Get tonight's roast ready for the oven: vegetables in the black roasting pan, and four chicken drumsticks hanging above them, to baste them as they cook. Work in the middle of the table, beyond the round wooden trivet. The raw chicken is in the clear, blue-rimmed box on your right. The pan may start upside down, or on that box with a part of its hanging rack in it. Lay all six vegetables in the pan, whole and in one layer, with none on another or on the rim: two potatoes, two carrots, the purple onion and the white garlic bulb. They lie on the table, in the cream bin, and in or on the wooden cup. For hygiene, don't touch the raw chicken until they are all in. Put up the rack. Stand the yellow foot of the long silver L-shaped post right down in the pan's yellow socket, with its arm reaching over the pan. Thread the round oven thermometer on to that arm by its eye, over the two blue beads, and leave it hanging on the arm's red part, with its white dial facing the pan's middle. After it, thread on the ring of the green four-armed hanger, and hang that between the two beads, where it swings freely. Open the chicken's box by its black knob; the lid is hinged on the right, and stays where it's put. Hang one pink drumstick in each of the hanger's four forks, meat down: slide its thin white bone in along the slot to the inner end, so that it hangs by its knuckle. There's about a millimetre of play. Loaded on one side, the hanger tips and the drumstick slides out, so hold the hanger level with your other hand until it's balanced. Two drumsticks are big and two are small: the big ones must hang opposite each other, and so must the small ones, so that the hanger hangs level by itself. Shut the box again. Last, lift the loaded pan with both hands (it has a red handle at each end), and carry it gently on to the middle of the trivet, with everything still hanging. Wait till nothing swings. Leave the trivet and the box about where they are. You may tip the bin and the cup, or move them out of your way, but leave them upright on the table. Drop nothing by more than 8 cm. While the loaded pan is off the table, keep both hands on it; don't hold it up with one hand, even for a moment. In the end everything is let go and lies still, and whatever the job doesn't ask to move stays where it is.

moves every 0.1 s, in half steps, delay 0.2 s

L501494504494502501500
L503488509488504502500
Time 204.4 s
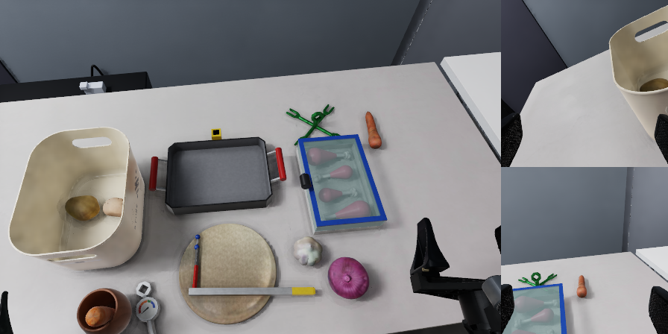C558 R573601286508506599600505492100 L405609262468520593586548520100

L509476522475508502492
L517466533465514502492
L527464545461518502489
L532470552459520502493
L539478557459522502490
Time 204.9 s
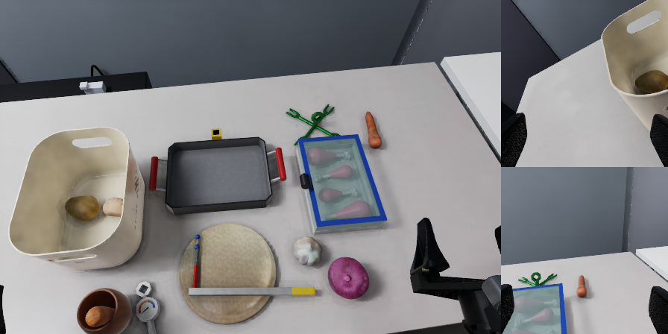C558 R573601286508506599600505492100 L406605266471533590585552508091

L545484560459526502493
L555490563459530502491
L561494564462532500494
L567500563464532498490
L571504564466534499493
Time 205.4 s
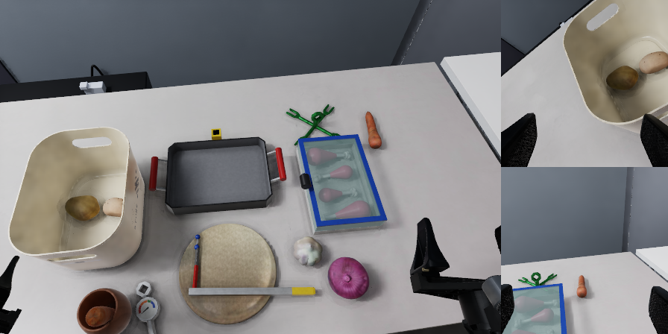C558 R573601286508506599600505492100 L414600280486559579582552475075

L554504543476524496500
L554506541478526497493
L561510546476528496493
L556506539482526497500
L562510540481526495493
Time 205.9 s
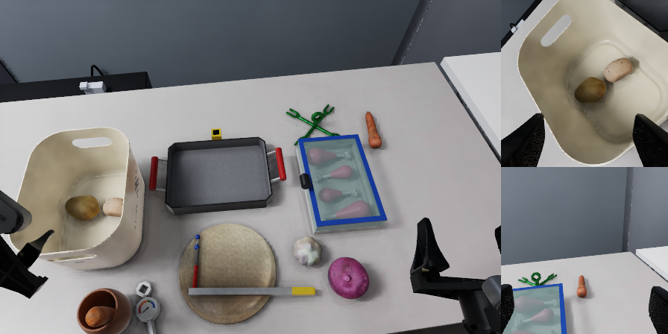C558 R573601286508506599600505492100 L425601291500574567575545451062

L568516541479530495494
L561510538483526493500
L567514537483528493493
L573518538483530493493
L569518535485528494500
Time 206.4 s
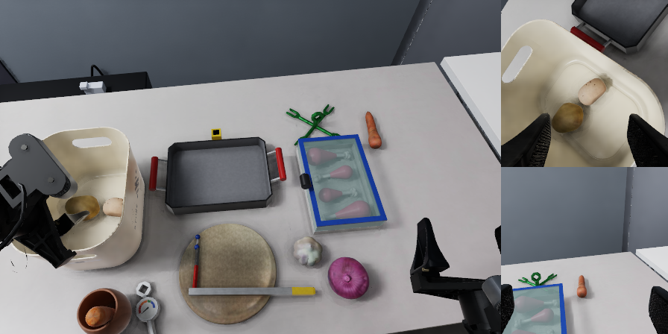C558 R573601286508506599600505492100 L434604299512582556566536434055

L572520534485530492493
L577522535483532489494
L572520530485530490500
L577524527485530490493
L581528525485532490493
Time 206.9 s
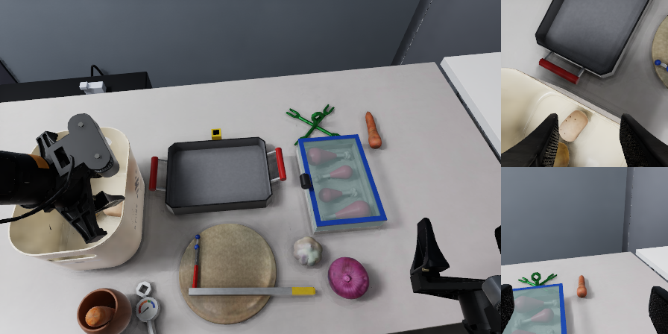C558 R573601286508506599600505492100 L448610309526587542551524417045

L575526524487530490500
L576534520488532488500
L574542518486532488500
L568542515487530490500
L561544510487528492500
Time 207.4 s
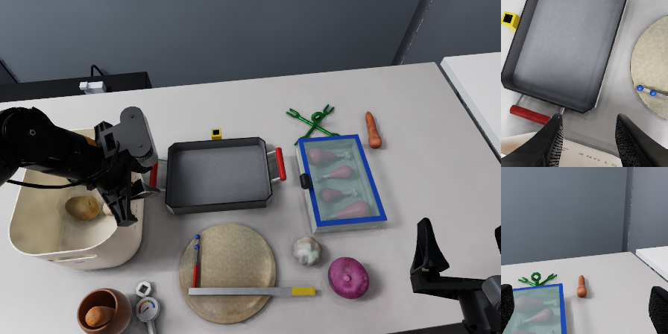C558 R573601286508506599600505492100 L461617315538588527535514407038

L552542506489526492500
L544540503489524494500
L538532502491520494500
L534524501493516495500
L529516499495512495500
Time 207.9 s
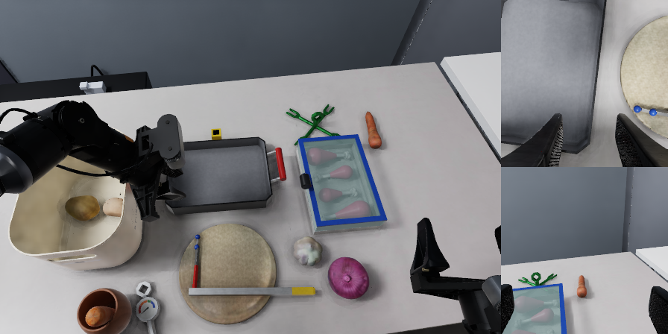C558 R573601286508506599600505492100 L468626318544589516521507402038

L527512498495510495500
L525510498495508495500
L523510498495508495500
L523510496495510495500
L523510496495510495500
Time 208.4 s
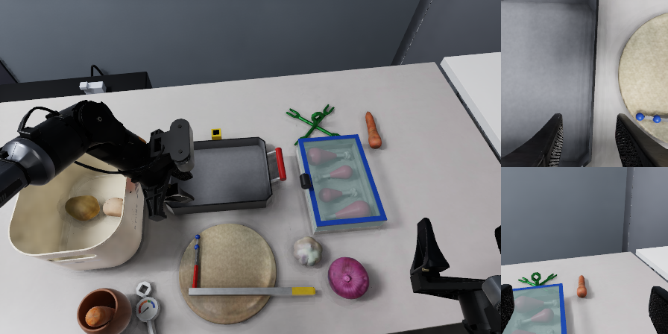C558 R573601286508506599600505492100 L471631319545589510515504401038

L521508495495508495500
L519504495497506495500
L517500495
L515496496
L515496496
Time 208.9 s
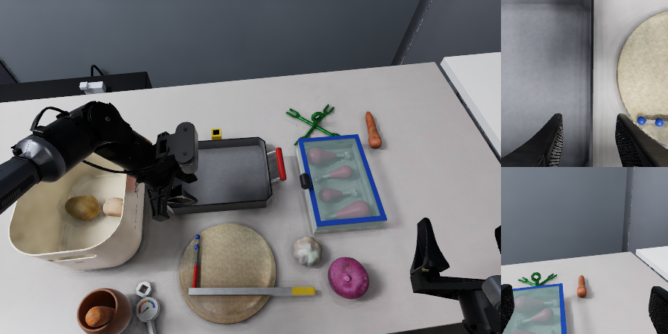C558 R573601286508506599600505492100 L472633320546588507511502401038

L515496496
L511496496
L507498497
hold
hold
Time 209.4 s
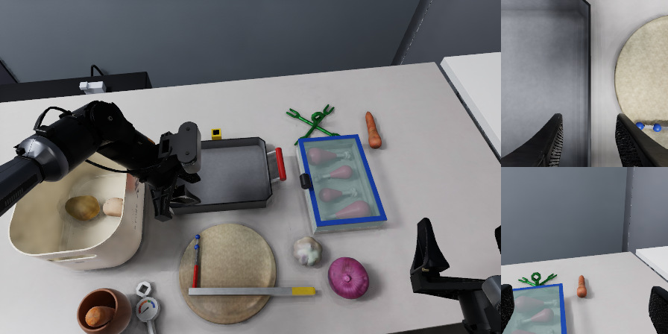C558 R573601286508506599600505492100 L474633319548588506510501400038

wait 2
L506508499500500500494
L512518500500500500494
L524540502500498500492
L534558503500496500495
L526550504
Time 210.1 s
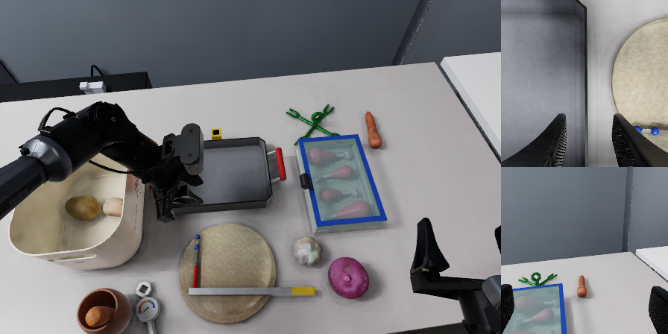C558 R573601286508506599600505492100 L476635318548588504509500400031

L523550506502496502495
L521544505502498502495
L521544505
L515536505
L513528506
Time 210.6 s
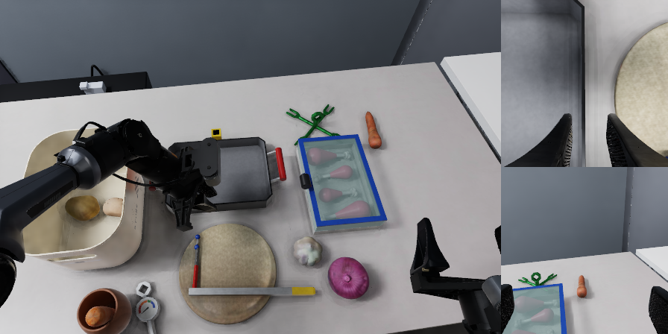C558 R573601286508506599600505492100 L482645318547588503509499400024

L509524506
L509524506
L509522506
L507520505
L503514507
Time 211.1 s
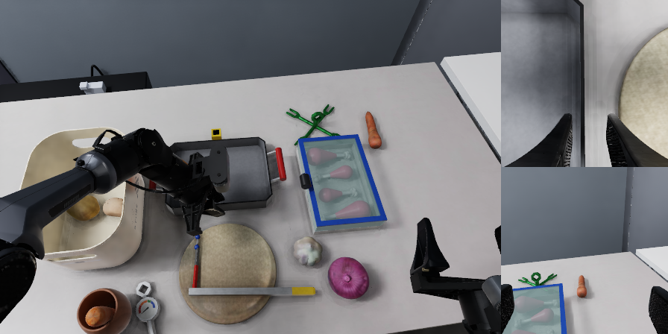C558 R573601286508506599600505492100 L485649318547588503509499400024

L503514507
L505514507
L505512507
L501508506
L499504508
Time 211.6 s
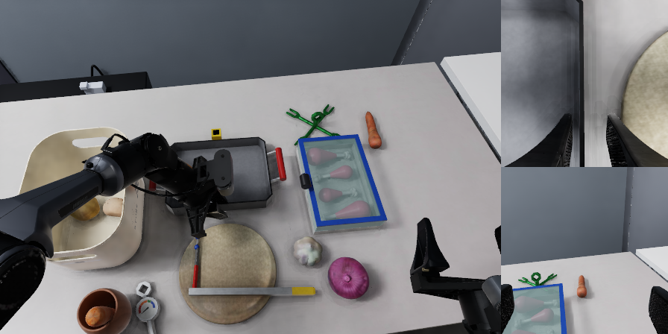C558 R573601286508506599600505492100 L486652318547588503509498400024

L499502508504496499476
L499502508504496499476
L497502506504496501490
L496502501
L496502499
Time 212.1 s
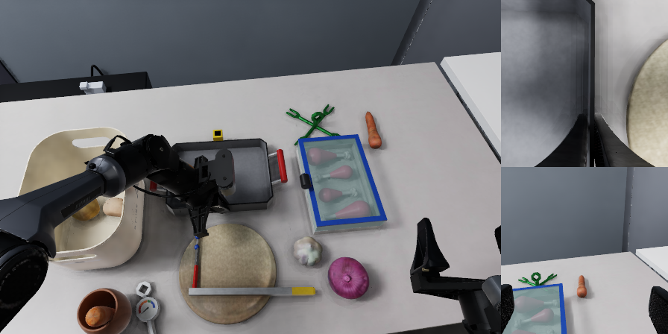C558 R573601286508506599600505492100 L487652319548588504510500400003

L496502499
L496502499
L496502499
hold
hold
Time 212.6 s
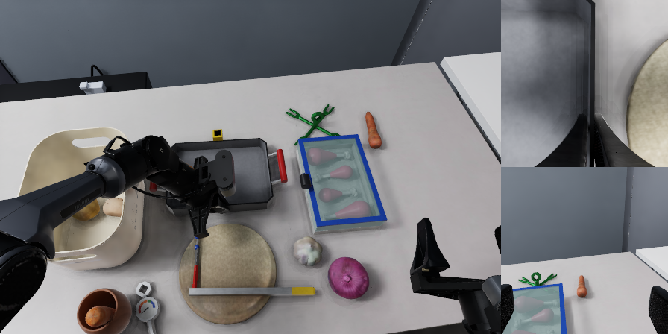C558 R573601286508506599600505492100 L487652319548588505510501401003

hold
R496506501494498501500 L498494500
R489512504488494502500 L500484500
R478524509473488504500 L507480505500490500498
R470534511463484506500 L515474510500482500498
R464540510454482507500 L522474516500474498498
R462542508452482507500 L525476522502468498498
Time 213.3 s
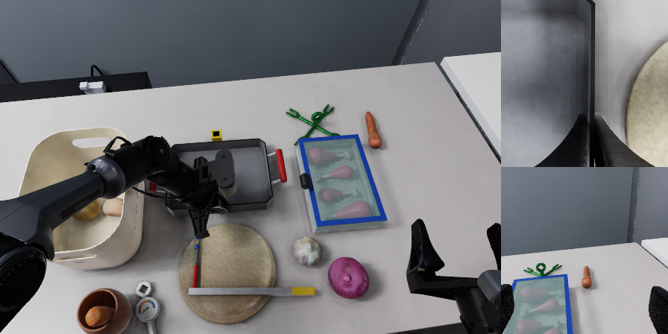C558 R571604287504515599600506495100 L487652319547588506513500401003

R461544504451482504500 L524478528505466497498
R459544502451482500500 L524478530505466497498
R460546498450482498500 L525478532505466497498
R460544496450482496500 L525476532505468497498
R461544492450484494500 L527478535505468497498
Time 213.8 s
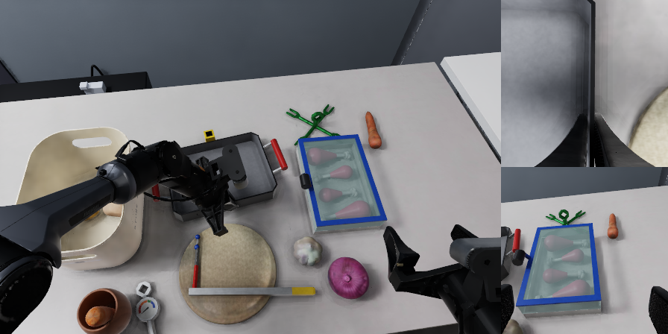C558 R563613288489549586599510507100 L491651321544589515535499406003

R463544488451484492500 L526478539507468497498
R468544485451486488500 L528482541507468497498
R468544483452486486500 L528488541507468497498
R471542479452486484500 L521496534507478497498
R471542477452486482500 L514502525507488497498
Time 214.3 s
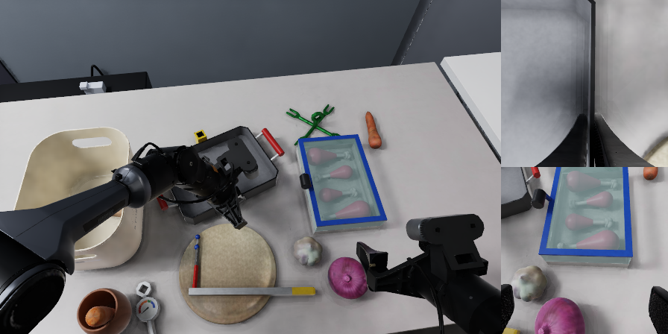C558 R555622286482576563598510515100 L495652325539589524554499416003

R474540474455486481500 L509500520507496497498
R478536474458488481500 L506498515
R487526480468490485500 L506498515
R491522482474492486500 L506498515504498499518
R491520482476492488500 L506498515504498499518
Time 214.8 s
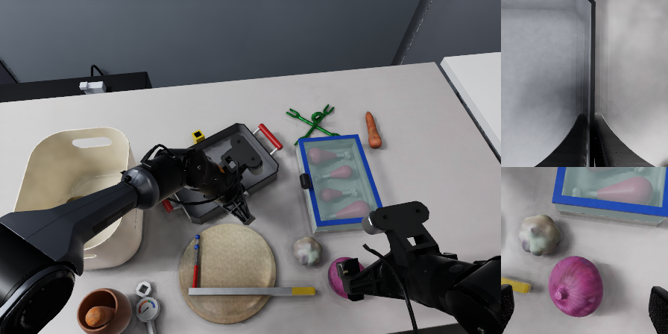C558 R550628282486591538597505522100 L496652326538589527558500419003

R491518482478492488500 L506498513504498499513
R490516484480494489500 L507492509
R492512487483494489500 L505490505
R492512487483496489500 L504492503
R494512485483496489500 L502496498
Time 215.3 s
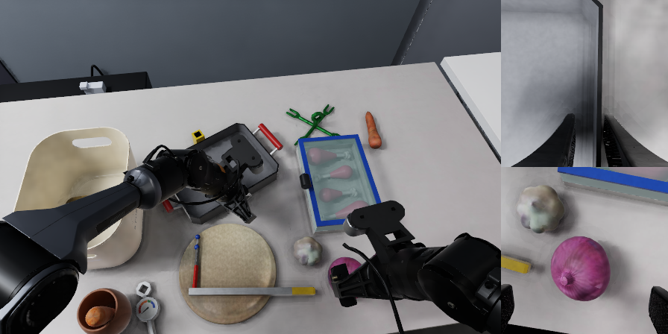C558 R548632279493597523596501527100 L496652328538588529559501419020

R496512487485498492500
R499508492491498494500
R501504496494500497500
hold
hold
